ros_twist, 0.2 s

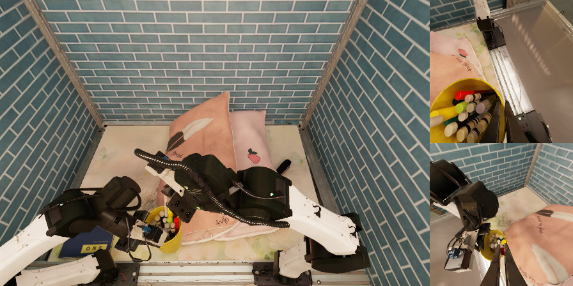R 112 47 429, 37 74 -56, 89 -46 -1, 9. L 40 95 260, -21 -64 -74, -94 34 -3, 8. Camera -118 -61 883, 64 -1 -77, -1 -100 0

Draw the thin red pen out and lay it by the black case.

right_twist: {linear: {x: 0.069, y: -0.131, z: -0.019}, angular: {x: 0.00, y: -0.02, z: -0.07}}
right_gripper: {position: 0.004}
left_twist: {linear: {x: 0.026, y: 0.029, z: 0.004}, angular: {x: 0.01, y: -0.01, z: 0.18}}
left_gripper: {position: 0.000}
